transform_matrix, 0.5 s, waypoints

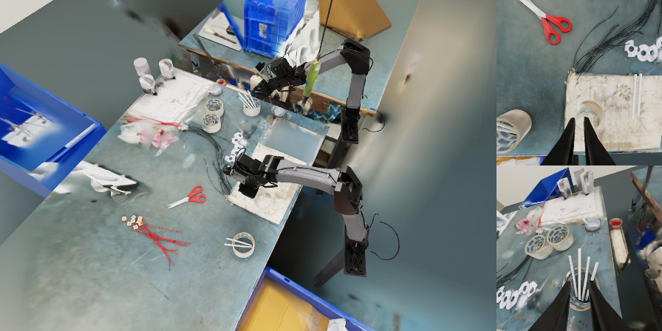R 485 -357 125, 83 -7 -55, -24 -94 -25, 27. L 451 178 132, 33 -18 -93, -27 -96 9, 14. Camera 364 702 1161, 8 -52 -85, -99 -15 0
right matrix: 0.499 -0.244 0.831 0.485 -0.345 -0.936 -0.068 -0.357 0.795 -0.253 -0.552 0.125; gripper: 0.027
left matrix: 0.904 -0.268 0.334 0.451 -0.218 -0.959 -0.180 0.178 0.368 0.090 -0.925 0.132; gripper: 0.014

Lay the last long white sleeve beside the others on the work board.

right matrix: 0.495 -0.247 0.833 0.485 -0.345 -0.936 -0.072 -0.357 0.798 -0.252 -0.548 0.124
left matrix: 0.887 -0.289 0.360 0.450 -0.222 -0.951 -0.217 0.171 0.405 0.112 -0.907 0.149; gripper: 0.012
